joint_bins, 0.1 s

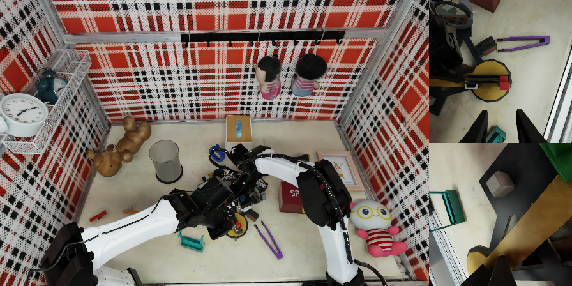R joints 35 123 91 -59 -35 -17, 278 3 59, -34 46 -82, 67 -50 -56, 0. L joints -54 79 56 -39 7 14, 182 16 145, 17 -47 -87, -94 -35 0, 30. Camera -124 52 898, 64 0 -77, -1 -100 -1

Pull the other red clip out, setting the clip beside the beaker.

128 128 128 128 128 128 0 128 128 128 128 129 128 81
